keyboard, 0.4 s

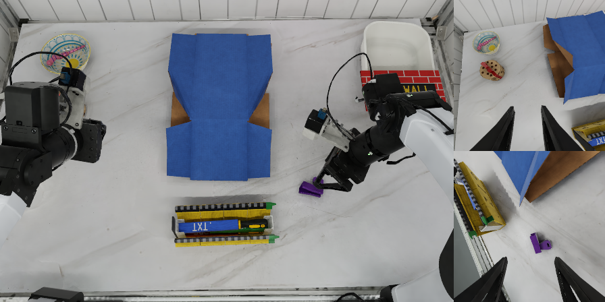R 201 747 283, -49 87 -8, 49 35 80, 74. L -252 647 330, 11 77 63, 98 0 -17, 41. Camera 846, 0 91 40, 100 0 0

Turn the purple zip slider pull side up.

R> a2 f1 w6 k16 e24 l11
